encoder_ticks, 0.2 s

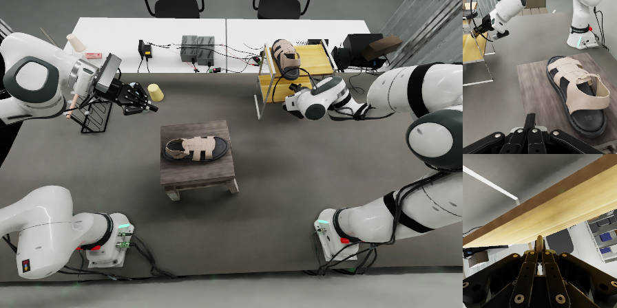R joints 6 14 6 -124 -123 155 -23, 674 -396 200, 84 -16 -52, 35 89 30, 5. L joints -74 -43 51 -141 -20 129 81, 389 250 399, -9 -78 -62, -99 11 0, 1. Camera -22 -8 932, 40 -3 -92, -2 -100 2
2121,2208,2112,641,651,3815,1792,5,1209,1563,2632,446,1816,3513,2975,1

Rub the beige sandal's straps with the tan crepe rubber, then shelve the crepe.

2113,2259,2113,709,624,3829,1806,0,1209,1563,2632,445,1817,3516,2975,0
